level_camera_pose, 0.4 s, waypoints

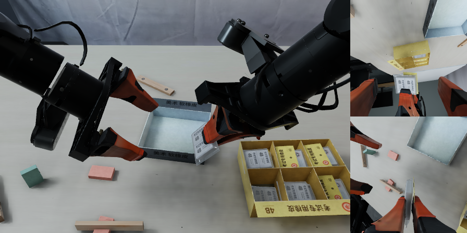R 51 317 284, -58 81 10, 80 55 25, 9. L -52 322 301, 78 63 -3, 14 -12 98, 81. Camera 476, -1 71 71, 100 1 0
R513579321442581510580555525009 L487580325578563497514488598081

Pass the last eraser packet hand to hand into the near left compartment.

R519579319462592508583530548000 L482583326576565497513489598082
